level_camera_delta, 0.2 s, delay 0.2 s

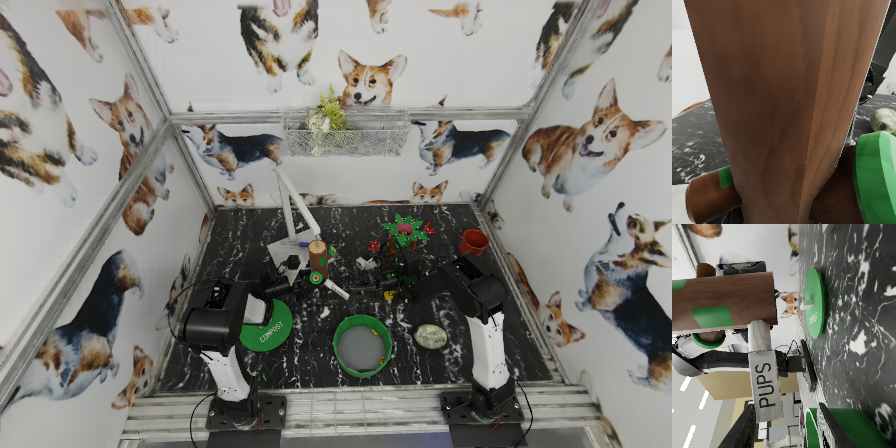R 47 797 430, -97 6 -25, 7 100 -3, 42. L -60 759 465, 92 7 38, 38 -1 -93, 50. Camera 893, -1 75 66, 100 1 0

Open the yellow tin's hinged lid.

R529498492512502486501 L500500500500500500489
